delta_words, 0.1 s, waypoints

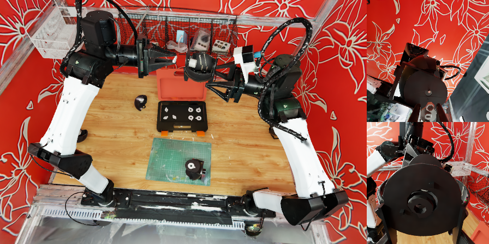R 92 404 410, -97 -1 23, 23 1 97, 59. L -24 359 435, 100 8 3, 6 -93 36, 16. Camera 897, 2 84 54, 100 -2 0

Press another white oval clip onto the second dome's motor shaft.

R right 0 tipaway 0 close 11 L right 1 down 1 away 1 tipaway 0 close 4
